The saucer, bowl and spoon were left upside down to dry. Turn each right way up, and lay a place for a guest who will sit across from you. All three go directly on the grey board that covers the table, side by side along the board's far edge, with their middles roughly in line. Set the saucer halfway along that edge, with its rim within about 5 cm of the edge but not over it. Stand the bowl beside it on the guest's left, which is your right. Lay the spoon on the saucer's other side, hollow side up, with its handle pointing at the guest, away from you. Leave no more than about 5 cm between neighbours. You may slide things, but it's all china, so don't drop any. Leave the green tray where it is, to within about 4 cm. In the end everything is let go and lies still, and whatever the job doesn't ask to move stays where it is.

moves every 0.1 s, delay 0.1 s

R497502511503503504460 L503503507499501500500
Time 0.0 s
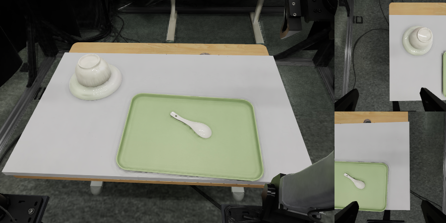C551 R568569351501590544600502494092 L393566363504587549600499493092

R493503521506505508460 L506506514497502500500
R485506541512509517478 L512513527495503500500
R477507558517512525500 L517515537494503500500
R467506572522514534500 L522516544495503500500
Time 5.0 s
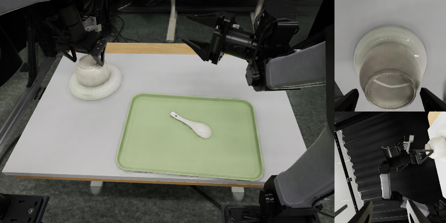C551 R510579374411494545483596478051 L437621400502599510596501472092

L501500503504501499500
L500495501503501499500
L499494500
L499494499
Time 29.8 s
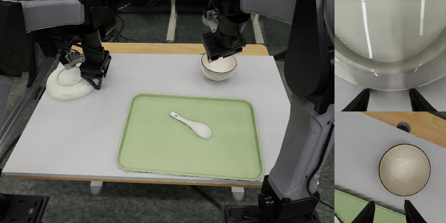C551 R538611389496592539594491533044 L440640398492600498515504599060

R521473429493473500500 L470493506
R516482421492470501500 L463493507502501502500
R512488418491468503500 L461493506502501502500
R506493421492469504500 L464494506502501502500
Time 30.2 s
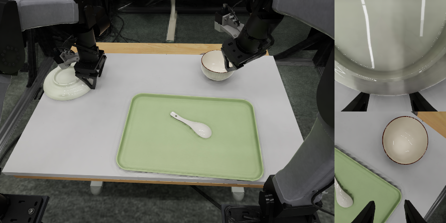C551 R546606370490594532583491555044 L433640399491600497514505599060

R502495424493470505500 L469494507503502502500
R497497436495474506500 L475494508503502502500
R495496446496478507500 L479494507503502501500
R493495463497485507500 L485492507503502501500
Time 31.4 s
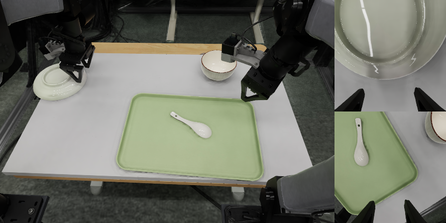C551 R548608351480595523562494578044 L424630401494600497518504598091

R493491484498500506500 L457464500511517466500
R493491485498500506500 L459474498519522463500
R493492484498500505500 L467479506528525461500
R494492485497500505500 L473478508538527463500
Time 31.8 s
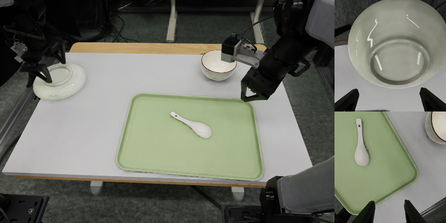C551 R548608351479595523562494579044 L404627395523597497525497597091

R494492485498500505500 L475473511547527466500
R494491485498500505500 L474469509555525472500
R494491485498500505500 L473465508560522478500
R494491485498500505500 L474464506564519484500
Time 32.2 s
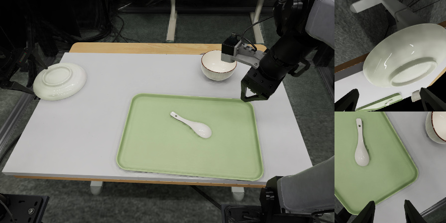C551 R548608351479595523562495579044 L392629389553583519531460586091

R494491485498500505500 L474463504566517489500
R494492485498500505500 L479468505562515494500
R495493487498500504500 L482473507557512498500
R496496490497500503500 L490483513548510502500
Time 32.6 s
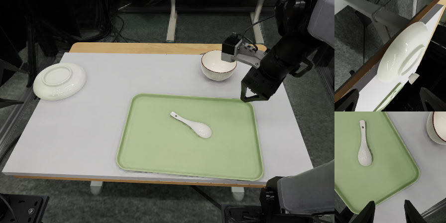C551 R547606349477595523562495579044 L384630382565562545528426561091

R497499492497500503500 L495491517540508503500
R498498493498500502500 L498499521531507504500
R498498494 L499507522525505503500
R499498494 L500509519519504502500
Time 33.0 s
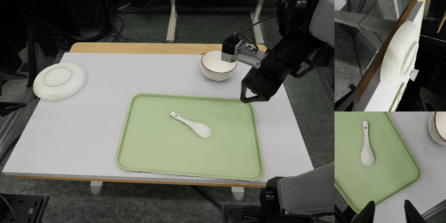C551 R547606349476595522561497579044 L384634384566553554532416544091

R499498495 L500506516516503501500
R499498495 L500495515515503500500
R499498495 L500489514514503499500
R499498495 L501486511513503499500
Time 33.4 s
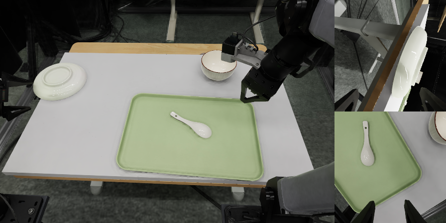C551 R547606349476595522561497579044 L384639385565552556534415540091

R499498495 L502486510512503498500
R499498495 L502487509511503498500
R499498497 L502487508510503497500
R499498498 L503487508510503497500
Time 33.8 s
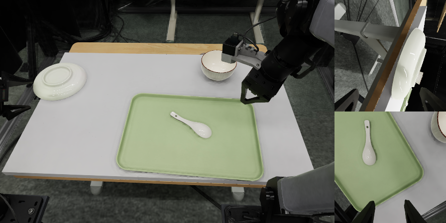C551 R546606347476595521562498579044 L383639385564552556534415539091

L503487508510503497500
L503486508510503497500
L503486508510503497500
L503486508510503498500
L503486508510503498500
L502486508510503498500
L502486508510503498500
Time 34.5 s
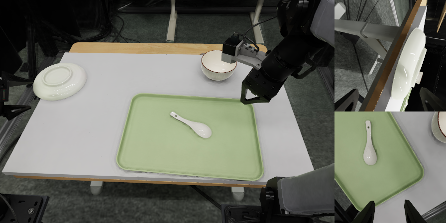C551 R546606347475595521562499579044 L384639385565552556534415540091

L502487508510503498500
L502486508510503498500
L502487508510503498500
L502486508510503498500
L502486508510503498500
L502487508510503498500
L502487508510503498500
L502487508510503498500
L502487507510503498500
L502486508510503498500
L502488507510503498500
L502489506509503498500
L502489506508503498500
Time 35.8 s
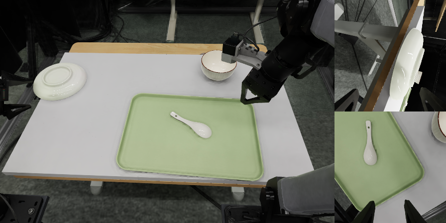C551 R546606347475595521562499579044 L384639386565550557534414537091

L502490505508502498500
L501490505508502498500
L505490507508503498500
L508490509507504498500
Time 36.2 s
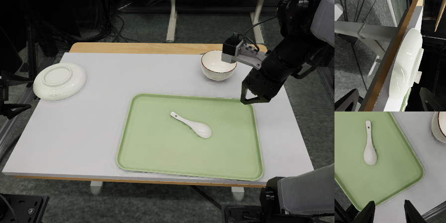C551 R546606347475595521562499579044 L384639386565550557534413537091

L513491512507506498500
L517491515507507498500
L519490519507508498500
L519487524508509499500
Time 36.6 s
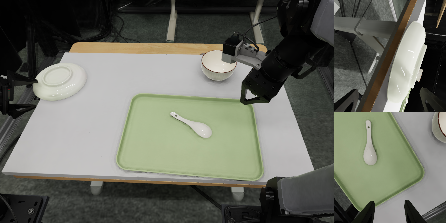C551 R546606347475595521562499579044 L390640387569550553534414537091

L515485525509508499500
L512485523509506499500
L508485517508504498500
L504483515508503498500
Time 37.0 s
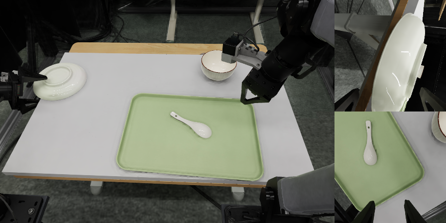C551 R546606347475595521562499579044 L395640391572549549537413534091

L500478514508503498500
L499473514509502498500
L499466512509502497500
L500460509509502495500
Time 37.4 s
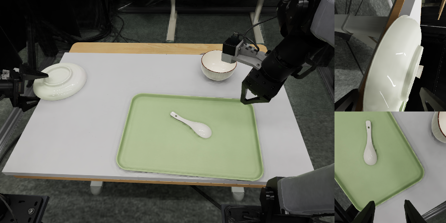C551 R546606347475595521562499579044 L395639392572549549537413533091

L501451510511502493469
L501441512514502492469
L503434514516502490460
L509431514517503487464
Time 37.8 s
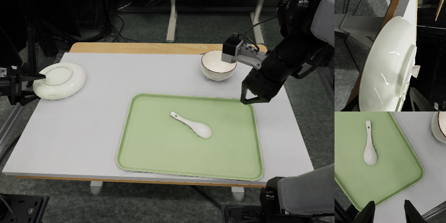C551 R546606347475595521562499579044 L394634393572547551534412533050

L513429515518504486460
L514431515518504488467
L512442512514503492476
L508453508509501495482
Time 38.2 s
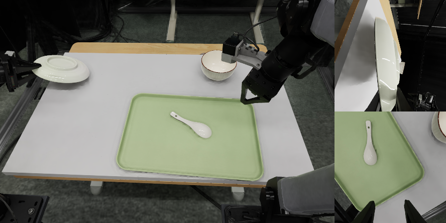C551 R546606347475595521562499579044 L398618396579530553523405520017

L504455505506500497484
L503448504507500498485
L504441505508501500485
L505438505508501500486
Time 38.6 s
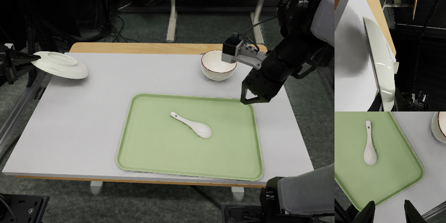C551 R546606347475595521562499579044 L400611397579528554520404521012

L504444506507501500489
L502454503504500500492
L502458503507502500492
L502458503510503501492
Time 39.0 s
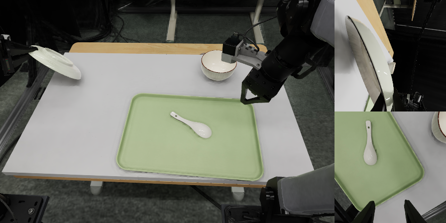C551 R546606347475595521562499579044 L400606398578531554519405527009

L503459503512503501492
L503459503513503501492
L502459503513503502492
L502459503514504502492
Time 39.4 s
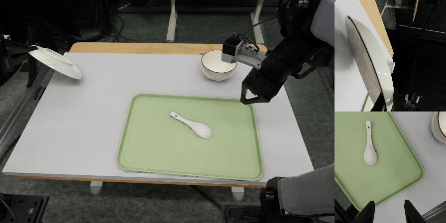C551 R546606347475595521562499579044 L400606398578531554518406528009

L502459503514504502492
L502460503514504502492
L502460503515504502492
L502460503515504502492
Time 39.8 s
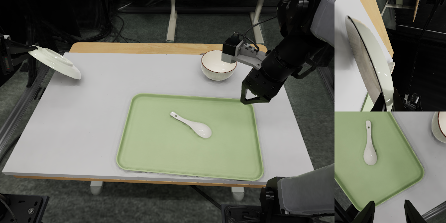C551 R546606347475595521562499579044 L400605398578531554518406529009

L502460503515504502492
L502460503515504502492
L502460503515504502492
L502460503515504502492
L502461503515504502492
L502467503513504501492
L503479501509504500492
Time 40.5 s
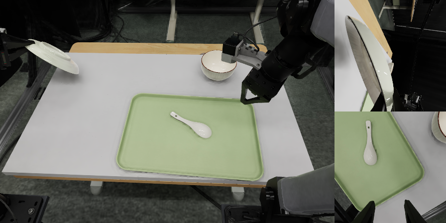C551 R546606347475595521562499579044 L400598399578529556520405522009

L503489500506503499492
L502492500505503499492
L502492500505503499492
L502492500505503499492
L502492500505503499492
L502492500505503499492
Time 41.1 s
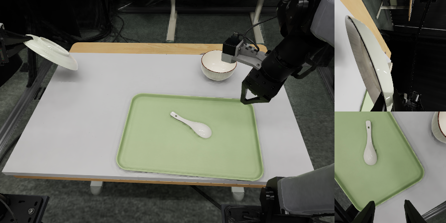C551 R546606347475595521562499579044 L400597399578528555520404521009

L502493501505502500492
L501494501505502500492
L500496501504501501492
L500497501
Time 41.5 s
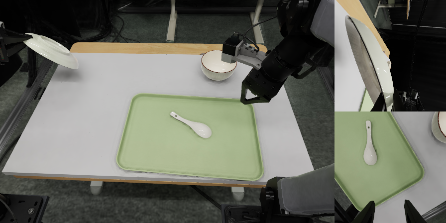C551 R546606347475595521562499579044 L401596399580526555519404518009

L500498501
L500498501
L501489502503501502492
L503480502504501503492
L510473505508503509492
L518472506511505514492
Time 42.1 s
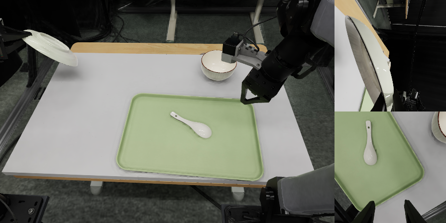C551 R546606347475595521562499579044 L401592400580525555521403514009

L528482509517508523492
L533495512520509530492
L536508513523510535492
L535515515526510538492
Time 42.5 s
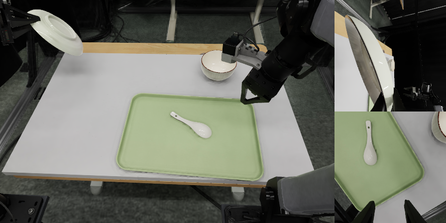C551 R546606347475595521562499579044 L415584402581531549542410488009

L533518515529511540492
L531519516531512541492
L530520517532513541492
L530521517533513541492
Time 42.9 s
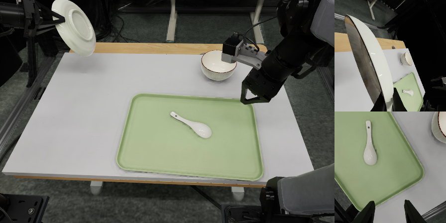C551 R546606347475595521562499579044 L430586403578543546562437454009

L530524517533514541492
L529527517533515541492
L528527517534515541492
L528530518535516541492
